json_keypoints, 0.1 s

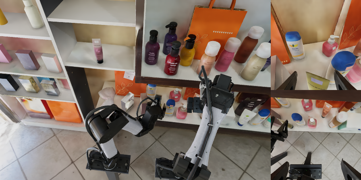R 191 -225 312, 49 -2 -87, 1 -100 3, 92. L 325 -55 134, 93 -27 -25, -28 -96 1, 63. Camera -287 19 955, 65 7 -76, 11 -99 1
{"right": {"points": [131.7, -222.2, 416.1, 190.3, -169.2, 309.9, 191.3, -280.9, 313.5]}, "left": {"points": [213.0, -22.3, 164.0, 313.1, -94.9, 134.8, 336.3, -14.8, 134.0]}}

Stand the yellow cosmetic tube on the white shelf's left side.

{"right": {"points": [131.7, -222.2, 416.3, 190.5, -169.2, 310.2, 191.4, -281.0, 313.8]}, "left": {"points": [212.0, -22.7, 120.9, 311.2, -95.3, 88.1, 334.8, -14.4, 88.6]}}
